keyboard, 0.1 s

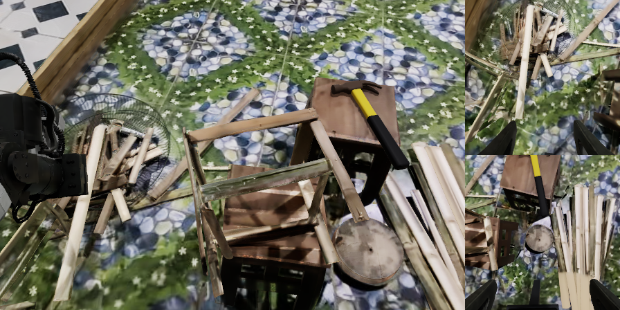R 403 390 349, -2 89 45, 100 1 2, 94. L -301 530 339, -11 86 50, 99 4 15, 59. Camera 961, 0 80 59, 100 0 0

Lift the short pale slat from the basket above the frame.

L> d1 f24 w11 i2 q2 j1 x1
